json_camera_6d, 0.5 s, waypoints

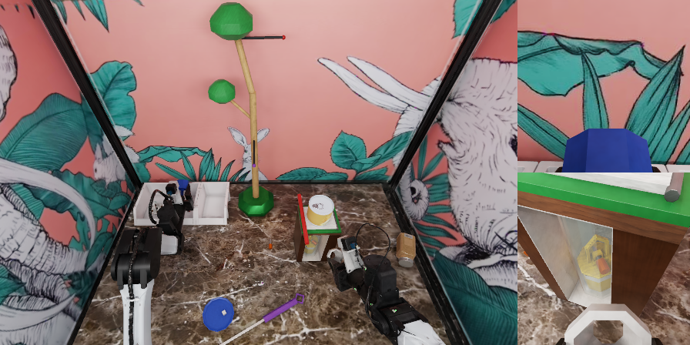R 237 261 778, -28 -23 93, 94 -25 22, 45. L -303 59 1017, -1 -78 62, 100 -3 -1, 46. Camera 882, -1 -70 -71
{"right": {"position": [0.237, 0.261, 0.778], "rotation": [-0.184, -0.941, -0.284, 0.941, -0.252, 0.224], "gripper": 0.045}, "left": {"position": [-0.303, 0.059, 1.017], "rotation": [-0.028, -0.622, -0.783, 1.000, -0.028, -0.014], "gripper": 0.046}}

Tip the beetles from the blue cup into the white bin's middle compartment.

{"right": {"position": [0.237, 0.261, 0.778], "rotation": [-0.184, -0.941, -0.286, 0.941, -0.252, 0.224], "gripper": 0.000}, "left": {"position": [-0.306, 0.045, 0.998], "rotation": [-0.015, -0.548, -0.836, 1.000, -0.020, -0.005], "gripper": 0.000}}
